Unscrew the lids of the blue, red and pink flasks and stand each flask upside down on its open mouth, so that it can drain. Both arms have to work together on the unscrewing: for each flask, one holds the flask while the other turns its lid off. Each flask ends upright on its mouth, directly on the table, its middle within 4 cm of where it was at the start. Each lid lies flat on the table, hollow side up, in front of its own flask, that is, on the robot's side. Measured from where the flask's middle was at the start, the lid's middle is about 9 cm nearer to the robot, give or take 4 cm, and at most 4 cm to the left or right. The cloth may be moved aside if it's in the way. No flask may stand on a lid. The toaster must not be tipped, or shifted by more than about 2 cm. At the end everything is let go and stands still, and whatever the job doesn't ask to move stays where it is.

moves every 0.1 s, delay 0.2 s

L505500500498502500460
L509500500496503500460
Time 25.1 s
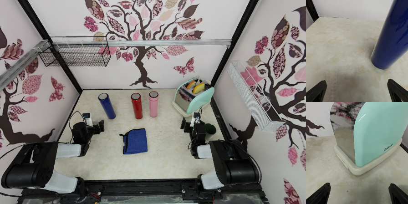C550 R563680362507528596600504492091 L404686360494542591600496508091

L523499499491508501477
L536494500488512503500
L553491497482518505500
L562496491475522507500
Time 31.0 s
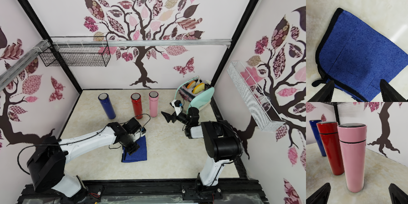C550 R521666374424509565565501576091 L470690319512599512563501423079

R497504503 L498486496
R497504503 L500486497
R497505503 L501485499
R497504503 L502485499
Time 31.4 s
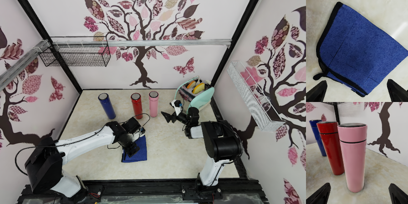C550 R521666374424509565565502576091 L468689318510599509563501423090

R497504503 L502485499
R497504503 L502485499
R497504502 L502485499
R497504503 L502485500
R497504502 L502487500
R497505502 L501491500
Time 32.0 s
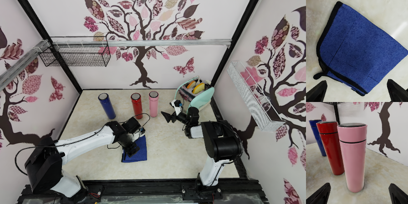C550 R521666374424509565565502576091 L468688318510599509563501423090

R497505501 L500495498
R497505501 L500496499
R497505501 L500496499
R498505502 L500496499
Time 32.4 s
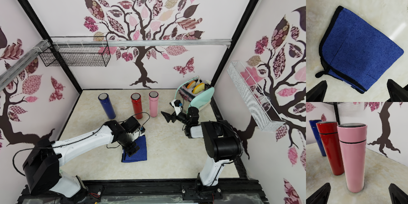C550 R521666374424509565565502576091 L469686318511599510563500423090

R498505502 L500496500
R498504502 L500496499
R498503501 L500496499
R498503501 L500496499
R499503501 L500496499
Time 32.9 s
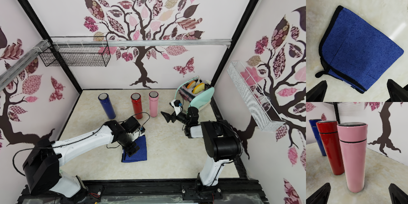C550 R521667374424509564565502576091 L469686318511599510563500423090

R499503501 L500496500
R499503501 L500496500
R499503502 L500497500
R499503502 L501498500
R499503501 L501498500
R499502501 L501498501
R499502501 L501498501
R500502501 L501498501
R500502501 L501498501
R500502501 L501498501
R500502501 L501498501
R500502501 L501498500
R500502501
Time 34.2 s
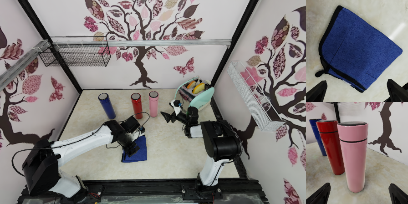C550 R520667374424510564565502576091 L469686317512599510563500423090

hold
hold
hold
hold
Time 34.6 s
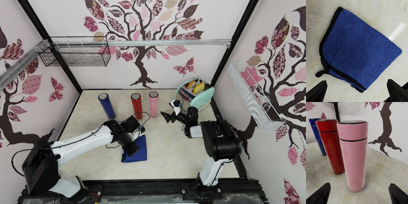C550 R520667374424510564565502576091 L469685317512599510563500423090

R497499503
R494499506
R485498513
R478497518
R470497523
R467497526
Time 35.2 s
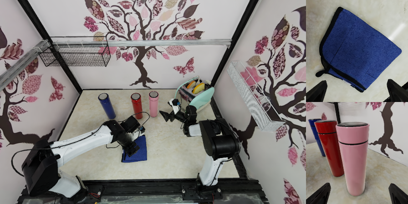C550 R518667376423510563564502577091 L469685317512599510563500423090

R467498525 L502496503499495497500
R469499523498502500500 L504492506498490494500
R477501517497503500500 L510478515494477485500
R482502513497503500500 L515466523490466477500
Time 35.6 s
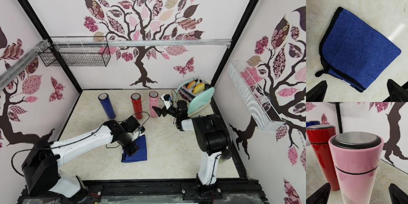C550 R505664384422509562562499578091 L469685317513599510565499424090

R491503508497503500500 L517450532484455468500
R496503506497502501500 L518441534479450463500
R500502504 L514434532475450461500
R501502502 L511431529472453460500
